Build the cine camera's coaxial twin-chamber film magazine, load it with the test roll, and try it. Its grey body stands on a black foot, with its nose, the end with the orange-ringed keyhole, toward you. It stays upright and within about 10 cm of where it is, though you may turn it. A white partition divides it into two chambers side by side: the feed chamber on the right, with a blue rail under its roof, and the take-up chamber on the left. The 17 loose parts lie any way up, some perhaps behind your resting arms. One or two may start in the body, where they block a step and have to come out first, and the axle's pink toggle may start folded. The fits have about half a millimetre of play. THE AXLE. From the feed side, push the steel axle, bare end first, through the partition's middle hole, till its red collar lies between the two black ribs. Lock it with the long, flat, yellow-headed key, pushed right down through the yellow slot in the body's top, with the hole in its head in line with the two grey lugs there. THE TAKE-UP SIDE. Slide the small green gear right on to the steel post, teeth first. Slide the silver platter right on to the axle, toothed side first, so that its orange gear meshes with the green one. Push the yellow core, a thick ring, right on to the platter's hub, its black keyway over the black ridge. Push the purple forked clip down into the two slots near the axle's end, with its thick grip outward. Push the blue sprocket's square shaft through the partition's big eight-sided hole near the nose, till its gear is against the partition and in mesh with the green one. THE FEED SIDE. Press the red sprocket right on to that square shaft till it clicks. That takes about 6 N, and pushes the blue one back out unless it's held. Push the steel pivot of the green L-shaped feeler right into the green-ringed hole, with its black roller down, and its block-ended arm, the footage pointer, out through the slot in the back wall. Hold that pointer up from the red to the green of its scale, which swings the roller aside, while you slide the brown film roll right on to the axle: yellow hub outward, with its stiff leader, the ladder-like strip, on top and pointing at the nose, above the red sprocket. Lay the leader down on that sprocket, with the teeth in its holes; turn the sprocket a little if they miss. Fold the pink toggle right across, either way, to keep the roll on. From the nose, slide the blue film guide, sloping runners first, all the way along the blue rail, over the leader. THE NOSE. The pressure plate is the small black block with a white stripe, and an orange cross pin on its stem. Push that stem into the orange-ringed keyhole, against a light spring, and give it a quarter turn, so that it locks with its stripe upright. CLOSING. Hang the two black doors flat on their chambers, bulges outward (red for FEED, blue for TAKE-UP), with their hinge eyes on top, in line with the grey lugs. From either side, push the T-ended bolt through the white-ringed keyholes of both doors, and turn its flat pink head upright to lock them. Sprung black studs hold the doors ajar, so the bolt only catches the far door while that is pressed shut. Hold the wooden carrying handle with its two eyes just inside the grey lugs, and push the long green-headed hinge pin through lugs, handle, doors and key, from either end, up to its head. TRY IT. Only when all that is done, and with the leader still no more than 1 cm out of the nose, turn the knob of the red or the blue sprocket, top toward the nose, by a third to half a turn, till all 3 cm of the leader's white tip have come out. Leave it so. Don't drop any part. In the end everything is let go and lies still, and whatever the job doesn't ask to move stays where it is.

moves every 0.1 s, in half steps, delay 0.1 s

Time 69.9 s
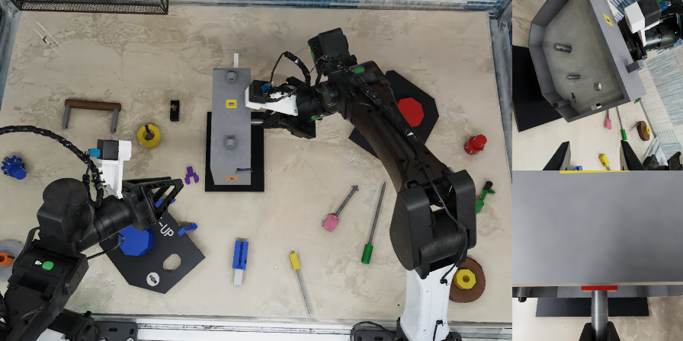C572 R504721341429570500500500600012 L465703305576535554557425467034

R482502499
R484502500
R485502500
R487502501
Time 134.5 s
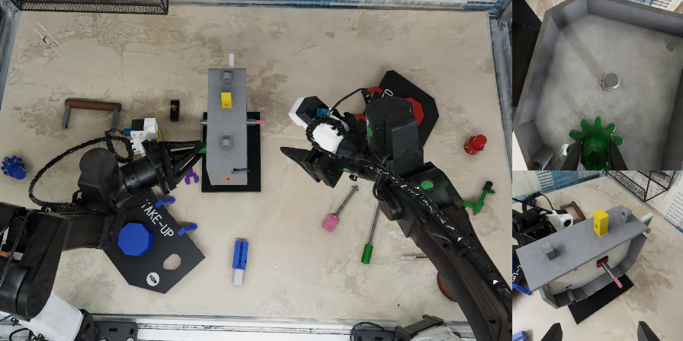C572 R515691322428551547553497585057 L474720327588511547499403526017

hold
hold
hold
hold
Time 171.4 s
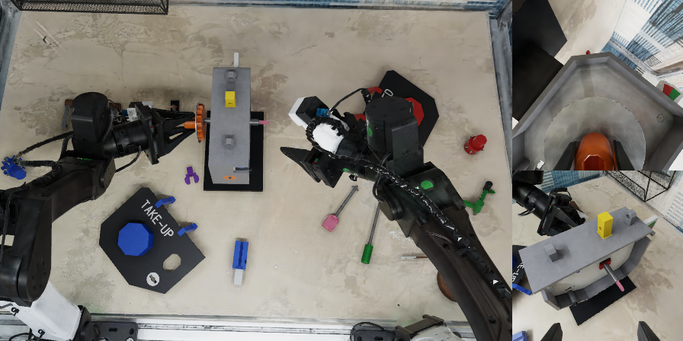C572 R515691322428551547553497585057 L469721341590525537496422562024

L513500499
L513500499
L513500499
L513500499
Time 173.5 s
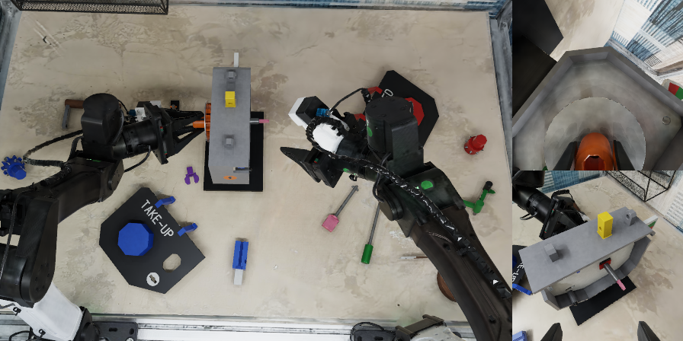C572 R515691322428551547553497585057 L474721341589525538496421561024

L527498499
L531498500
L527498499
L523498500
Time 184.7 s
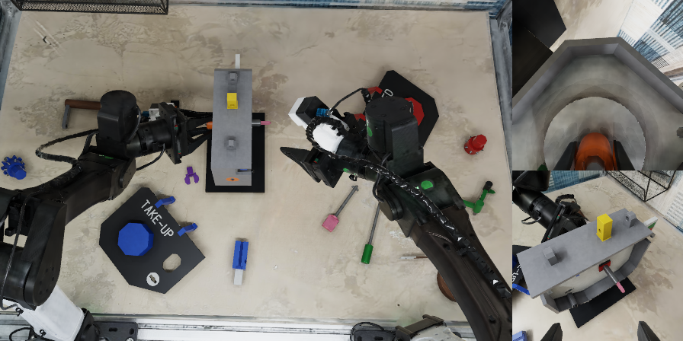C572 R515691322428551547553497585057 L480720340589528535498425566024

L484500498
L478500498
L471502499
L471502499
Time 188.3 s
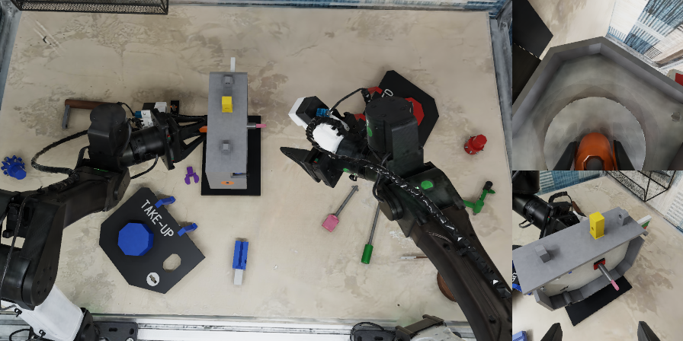C572 R515691322428551547553497585057 L477720338589522539497416554024

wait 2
L502498499
L503498495501498498490
L503498495
L502500494
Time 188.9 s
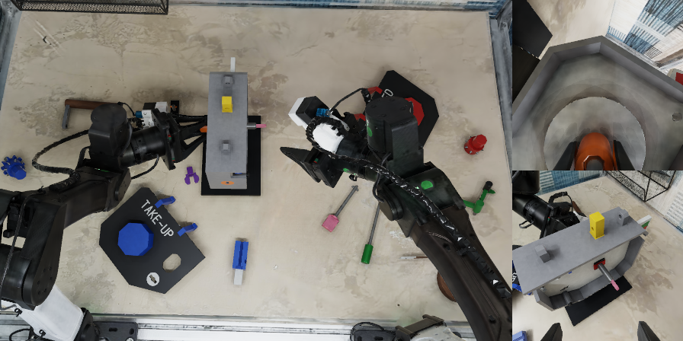C572 R515691322428551547553497585057 L477720338589522540497415553024

L505500495
L507498496
L512498495
L512498495
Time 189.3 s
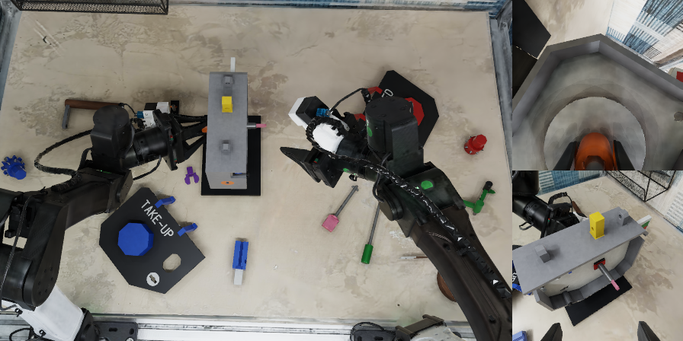C572 R515691322428551547553497585057 L478720338589522540497415552024

L509498496
L505498495
L503500495
L503498495
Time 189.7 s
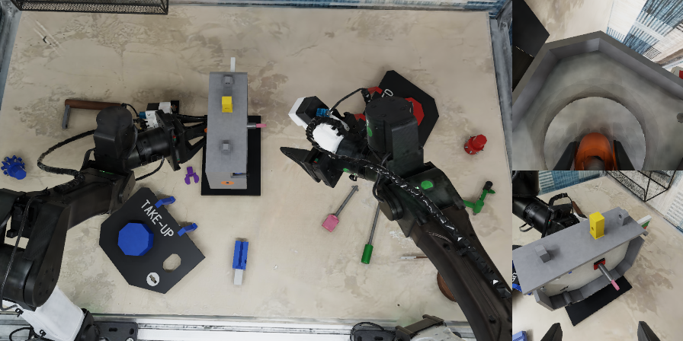C572 R515691322428551547553497585057 L479720338589521541497415552024

L503500495
L501500496
L501500496
L501500496
L501500496
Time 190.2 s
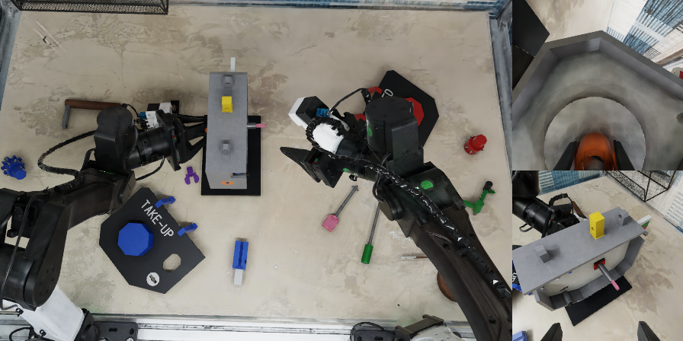C572 R515691322428551547553497585057 L479720338589521541496415553024

L501500496
L501500496
L501498496
L501498496
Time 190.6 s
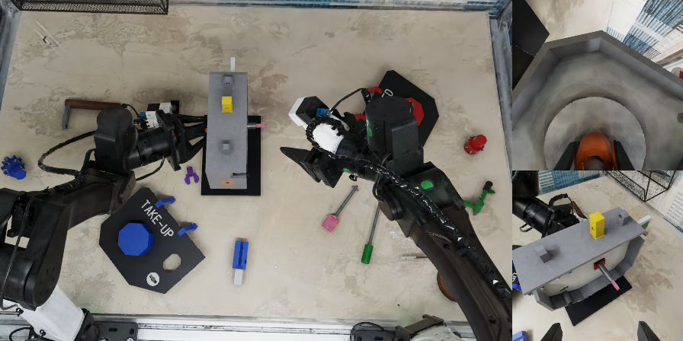C572 R515691322428551547553497585057 L479720338589521541496415553024

L503498497
L505498495
L505498495
L505498495
L505498497
L505498497
L505498497
L505500497
L503498497
L503498497
L503500497
L503500497
L503500497
L503500497
L503498497
L503500497
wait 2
L503500497500502500540
L501500496500502500540
L498500499500500500536
L486502513499492502506
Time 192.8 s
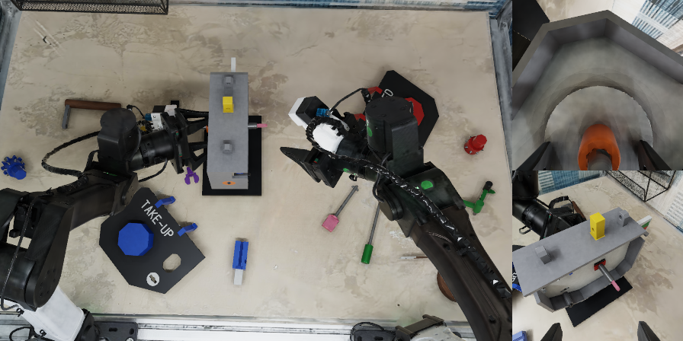C572 R515691322428551547553497585057 L481720336591520537497415553064

L486504513499492502500
L486504513499492502500
L488504515499492502500
L488502515501492502500
L488502515501492502500
L491502512501492502500
L481500509501492502500
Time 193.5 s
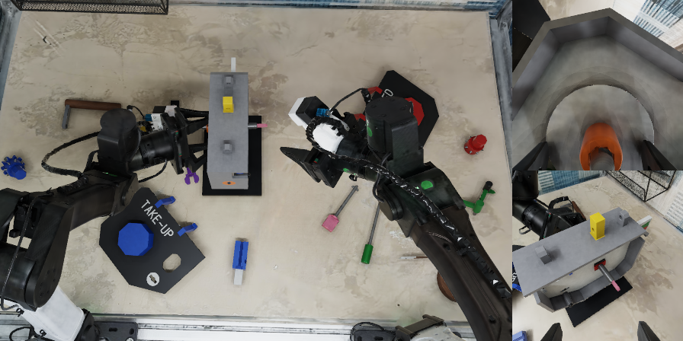C572 R515691322428551547553497585057 L481720336591520537497415553066

L470496504501494502500
L472496503
L474490495
L482486489
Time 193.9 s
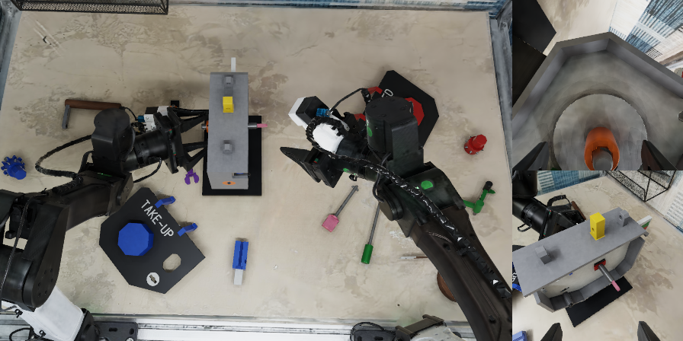C572 R515691322428551547553497585057 L477721337589522541496416555066

L483484485
L483484487
L483484487
L483486485
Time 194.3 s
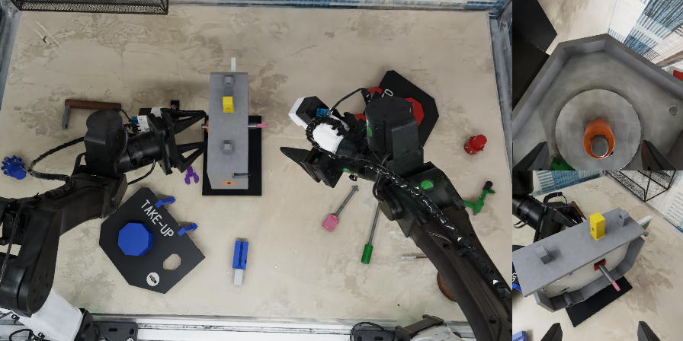C572 R515691322428551547553497585057 L475720336588522541495416554066

L485488486
L493488488
L496490491
L500490492
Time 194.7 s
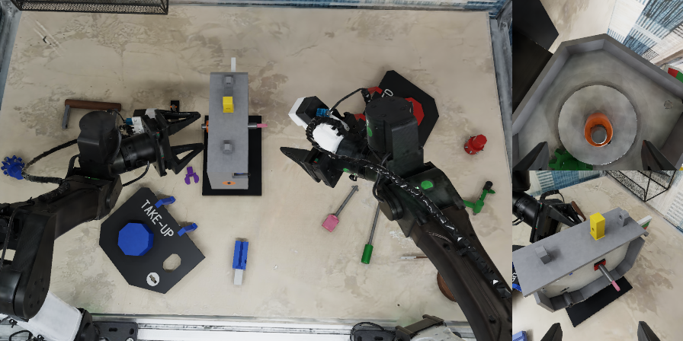C572 R515691322428551547553497585057 L473720335589522541496416554066

L500490494
L500490494
L500490494
L499490496
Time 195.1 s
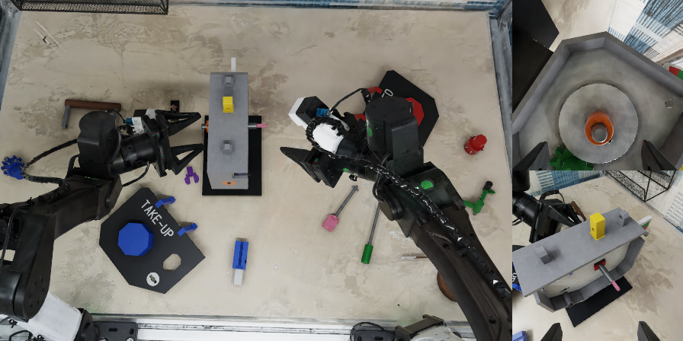C572 R515691322428551547553497585057 L473719335589522540496416554066

L499494498
hold
hold
hold
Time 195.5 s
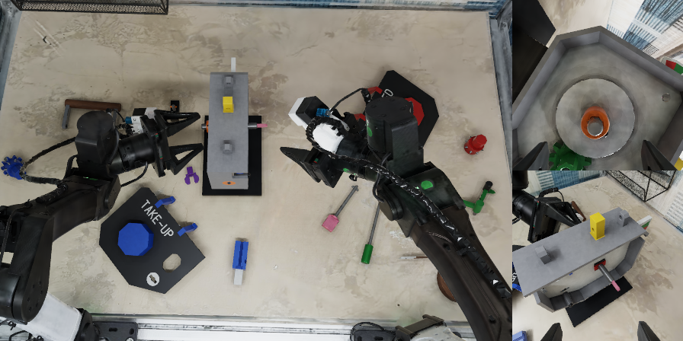C572 R515691322428551547553497585057 L473718334589521540496415553066

hold
L500488485510496509500
L498476470520492518500
L494468461528490526500
L491468463533488532500
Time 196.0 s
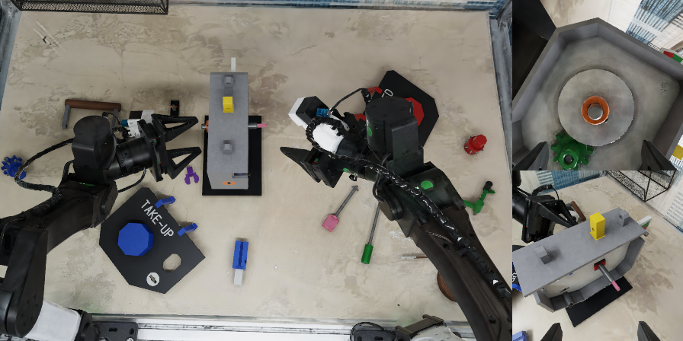C572 R515691322428551547553497585057 L472714330588522543500411545066

L485486463529486537500
L479504461527486538500
L476514465523486539500
L477518469521488537500
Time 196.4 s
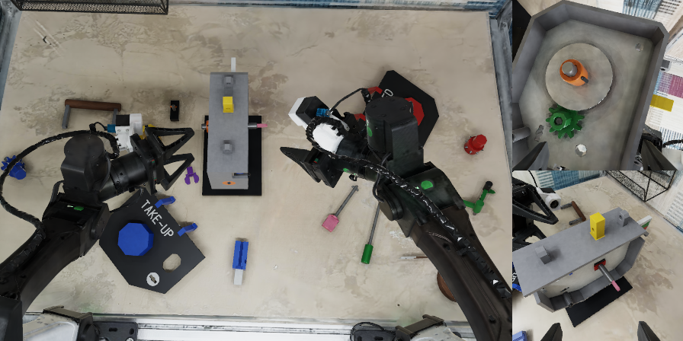C572 R515691322428551547553497585057 L470709322582526551512405529066

L480520476516488533500
L485520488510490523500
L488520491507492520500
L488520493506494518500
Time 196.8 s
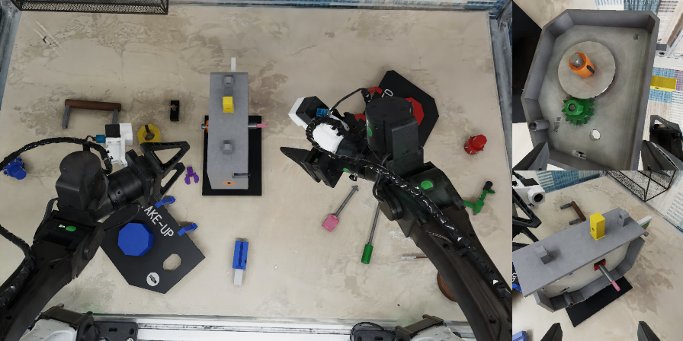C572 R515691322428551547553497585057 L467709318577531556523405522066

L489516489508494517500
L490510489508494517500
L490510489508494517500
L490510489508496517500
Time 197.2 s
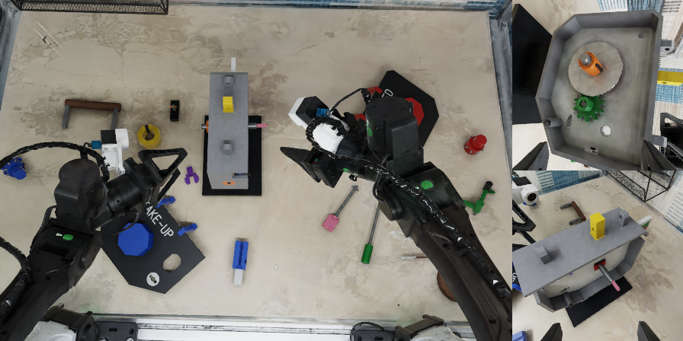C572 R515691322428551547553497585057 L466710316574534558529406518066

L491512494505496514500
L494514498502496509500
L498512501500496506500
L499510504
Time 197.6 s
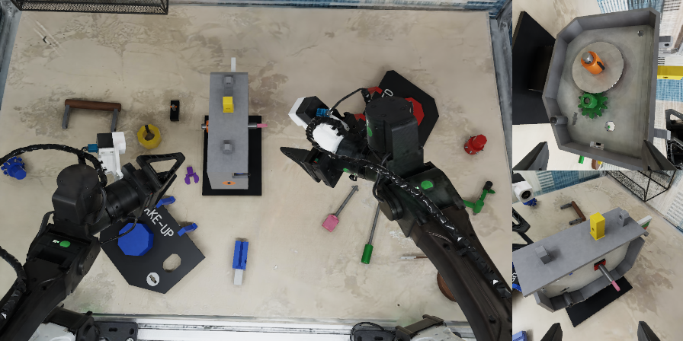C572 R515691322428551547553497585057 L465711314572535559532407516066

L501506504
L501504504
L501504504
L499502504
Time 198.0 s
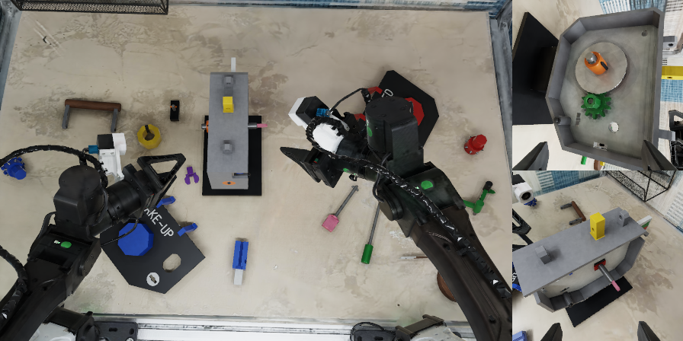C572 R515691322428551547553497585057 L465711314571536560534407516066

hold
hold
hold
hold
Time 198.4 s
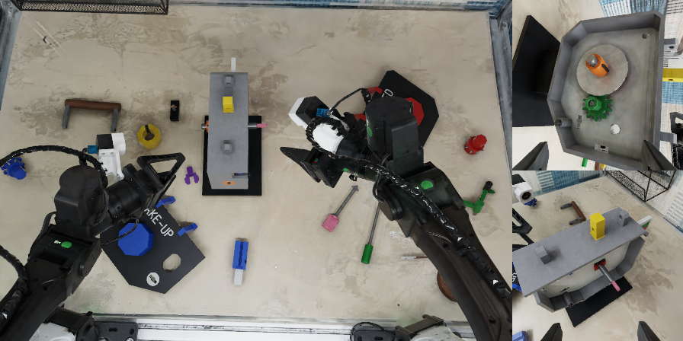C572 R515691322428551547553497585057 L464711315571537561534407516066

hold
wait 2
L494502513507504514500
L486508527513508528500
L482510537518512540500
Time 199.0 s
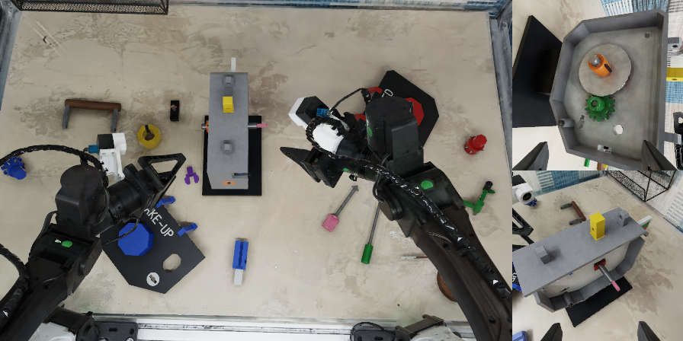C572 R515691322428551547553497585057 L465713315570540559539409515066

L478506542524516544500
L475508541524518548500
L471514538522520549500
L470516533522524549500
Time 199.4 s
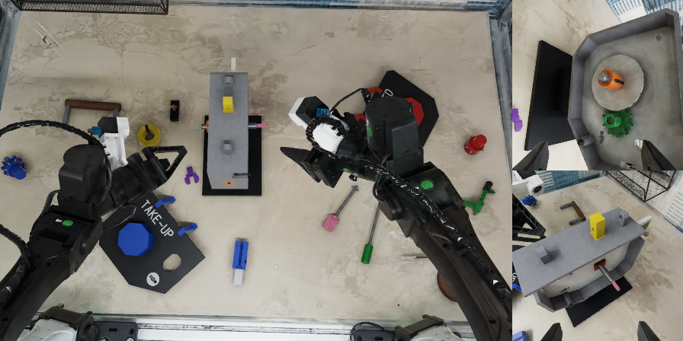C572 R515691322428551547553497585057 L462715322566548558558419501066

L468516533520526549500
L469518531518528548500
L469518529518530548500
L469520525517532546500
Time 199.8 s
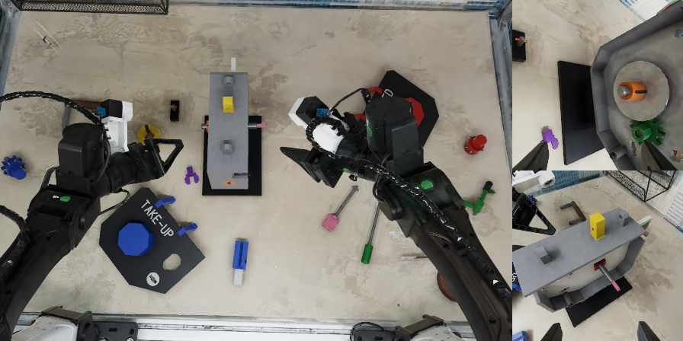C572 R515691322428551547553497585057 L458718327561557555574435486066

L467522524517532546500
L465522524515534545500
L465520522513536545500
L463520521513538543500
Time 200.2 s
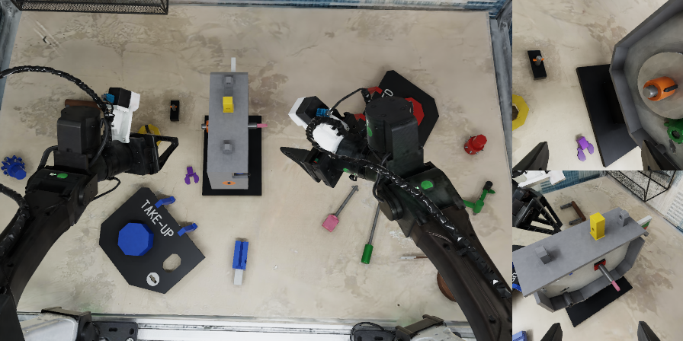C572 R515691322428551547553497585057 L454722332556566550583454468066

L464522519512540540500
L463526515510542540500
L463526513509542537500
L462524511509544537500
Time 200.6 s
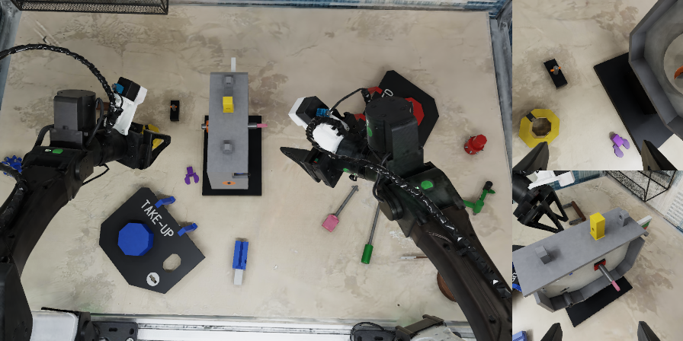C572 R515691322428551547553497585057 L450725336552573544582473449066

L461524508507546535500
L461524508506548533500
L461526506504548530500
L462528502503550528500
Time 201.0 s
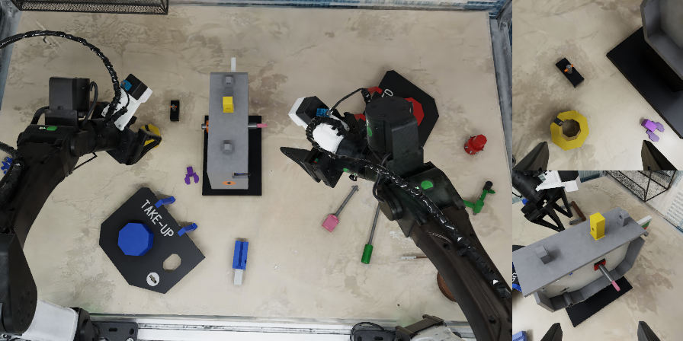C572 R515691322428551547553497585057 L445729339548579537571489431066

L463530498503550528500
L464530496502552525500
L465530493501550521500
L473520491500538515500
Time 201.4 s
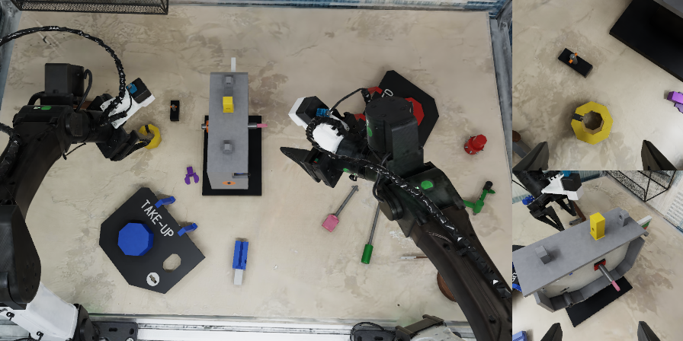C572 R515691322428551547553497585057 L440733341546584529555499417066

L483522487497528510500
L493520488497522505500
L498520493495516503500
L499520496495512503500
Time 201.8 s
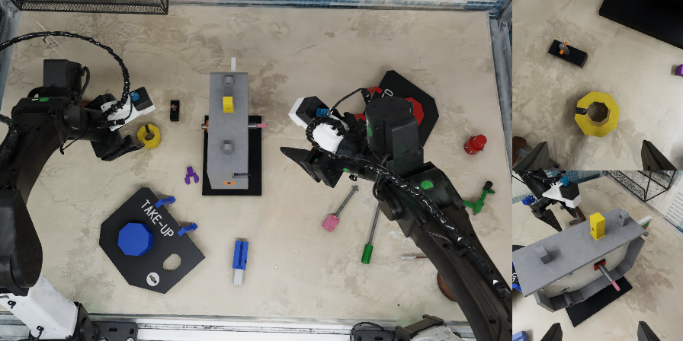C572 R515691322428551547553497585057 L438736341545586524542504409066

L499518496495510503500
L501516498496510501500
L500514500496510501500
L501510498496506499500
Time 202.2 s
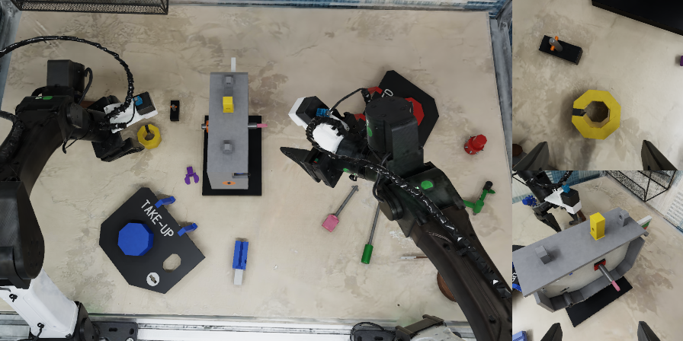C572 R515691322428551547553497585057 L438740341544587522536505407066

L501504496494502498500
L500500494494500498500
L500500494494500498500
L500500494494500498500
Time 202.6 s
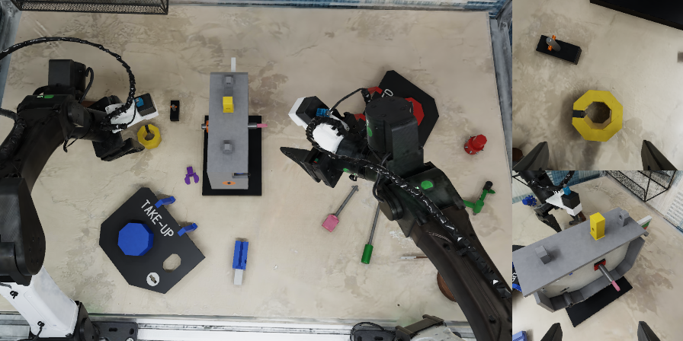C572 R515691322428551547553497585057 L438740341544587521534506406066

L500500494494498498500
L502500494492498498500
L500502494494498498500
L501502496
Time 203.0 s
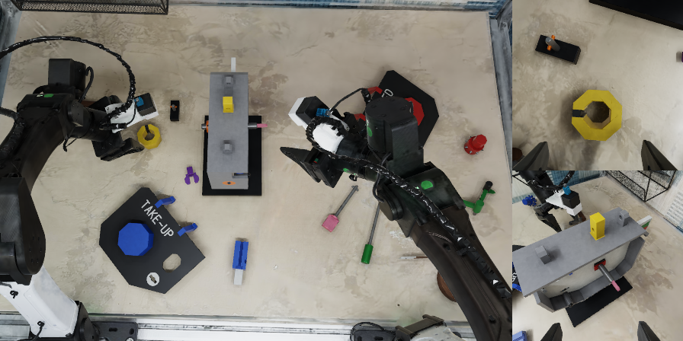C572 R515691322428551547553497585057 L438740341544587520534504406066

L501502496
hold
hold
hold
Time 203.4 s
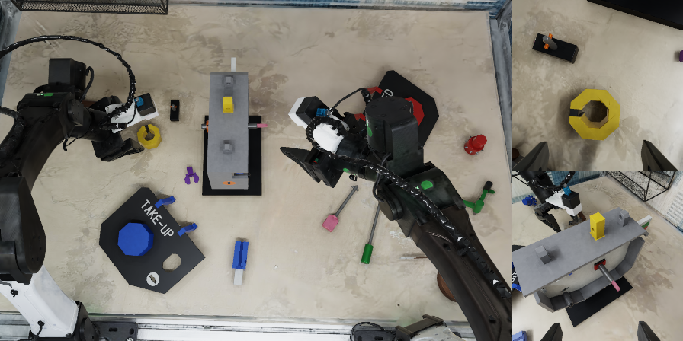C572 R515691322428551547553497585057 L438740341544588519534503406066

hold
L499510502502504484500
L497520503506508471500
L499530504509514459500
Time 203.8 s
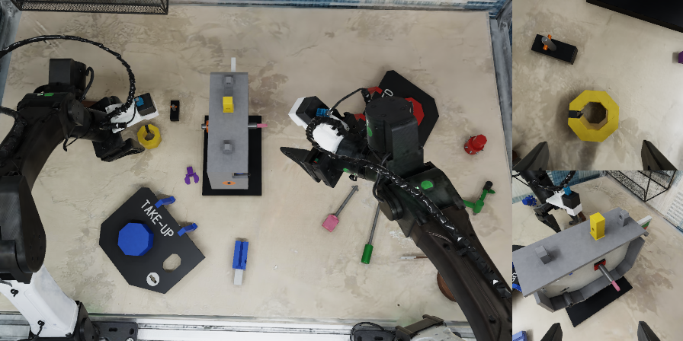C572 R515691322428551547553497585057 L438741341548586519534501406066

L499532502514518454500
L518526501514518464500
L531516502513514476500
L534508505512512487500
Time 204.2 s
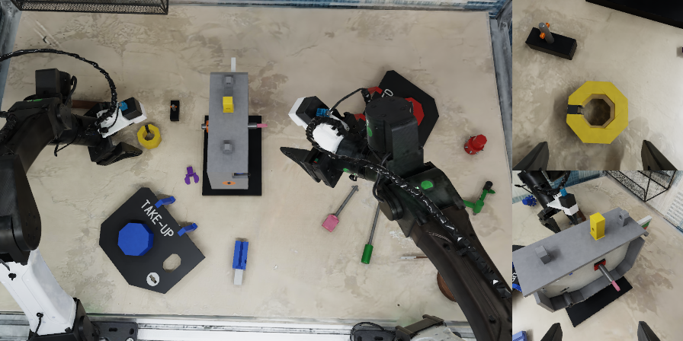C572 R515691322428551547553497585057 L436748341562576518531498405066

L532506504511508490500
L529512501506508493500
L519512497503506495500
L518512496501504496500
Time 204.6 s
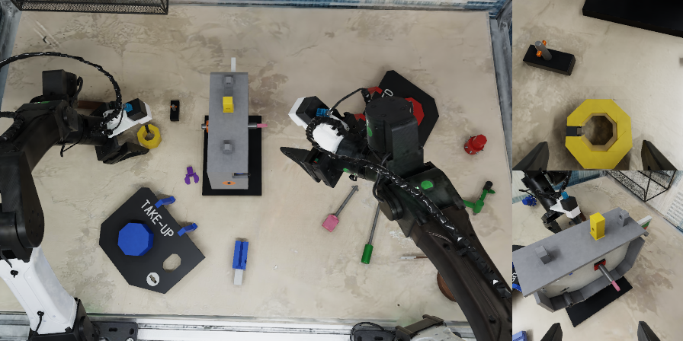C572 R515691322428551547553497585057 L440749343564574519528500404066

L517510498
L521512497
L518512496
L514510493
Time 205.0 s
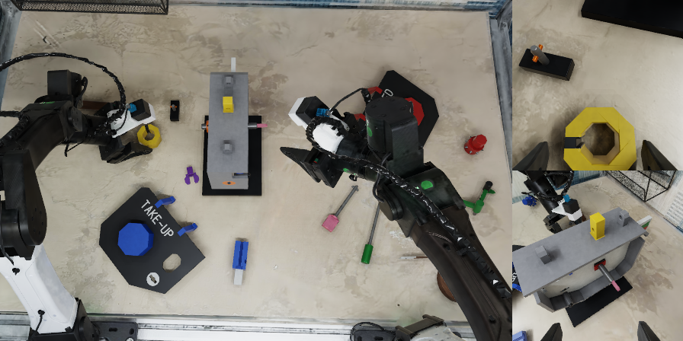C572 R515691322428551547553497585057 L441750343565574519527501404066

L508508494
L508506492
L508506492
L506506491
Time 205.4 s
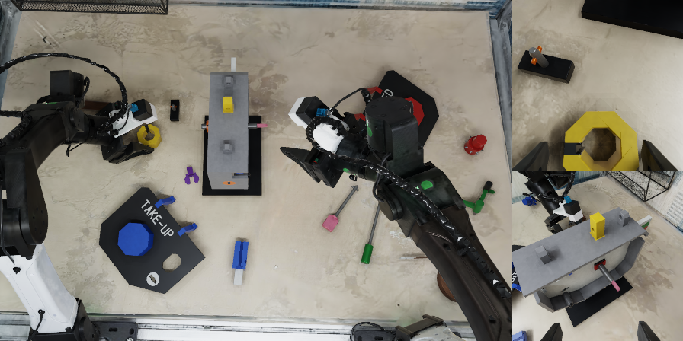C572 R515691322428551547553497585057 L442750344565574519527501404066

L508504492
L505502495
L504500499
hold
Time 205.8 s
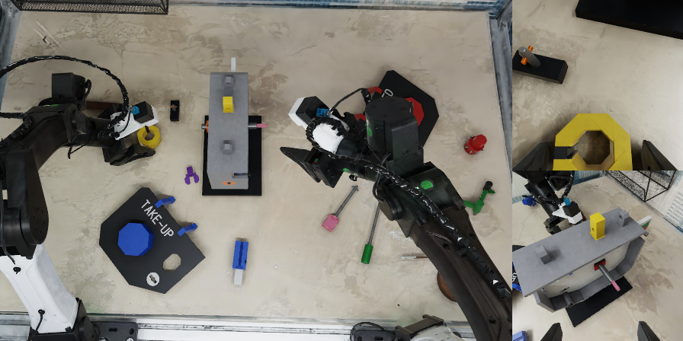C572 R515691322428551547553497585057 L442751343566573519527500404066

L500500500501500498460
L500500500500500500460
L500500500500500500460
L498500499500500500460
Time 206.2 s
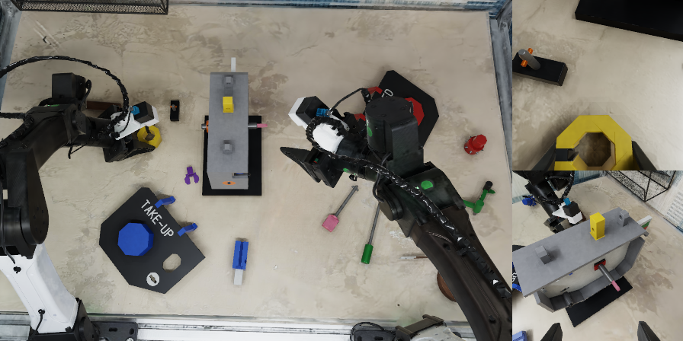C572 R515691322428551547553497585057 L443751343566573519527500404046

L498500499500500500460
L498500499500500500460
L498478499
L498454499
L498432499
